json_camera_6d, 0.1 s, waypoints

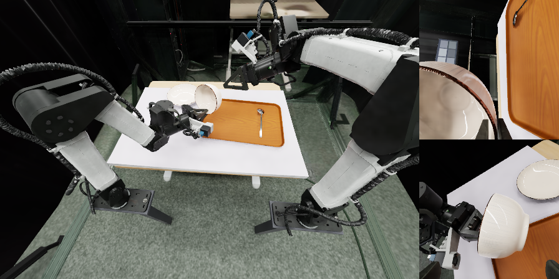R 73 -196 514, -84 16 51, 38 -49 79, 93. L -17 -112 616, 78 -42 47, 0 75 67, 8. Camera 559, -3 -57 -82
{"right": {"position": [0.073, -0.196, 0.514], "rotation": [-0.376, -0.859, -0.348, 0.382, -0.485, 0.786], "gripper": 0.093}, "left": {"position": [-0.017, -0.112, 0.616], "rotation": [0.628, 0.516, -0.582, 0.005, 0.746, 0.666], "gripper": 0.008}}

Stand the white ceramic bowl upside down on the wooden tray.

{"right": {"position": [0.073, -0.196, 0.513], "rotation": [-0.378, -0.863, -0.335, 0.390, -0.477, 0.788], "gripper": 0.094}, "left": {"position": [-0.012, -0.134, 0.593], "rotation": [0.612, 0.547, -0.571, 0.078, 0.677, 0.732], "gripper": 0.000}}
